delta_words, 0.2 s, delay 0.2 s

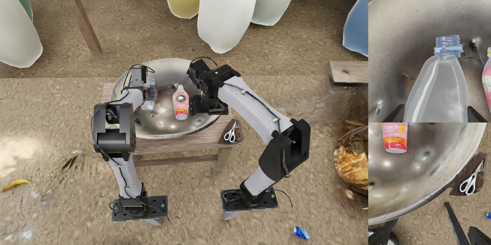R 70 645 433, -1 97 25, 100 0 3, 87. L -190 753 624, 0 75 66, 100 -1 1, 64. Camera 1394, -2 86 52, 100 2 0

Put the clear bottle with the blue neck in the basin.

R tipaway 0 open 1 L right 10 down 37 away 24 tipaway 3 ccw 2 tipleft 1 close 5
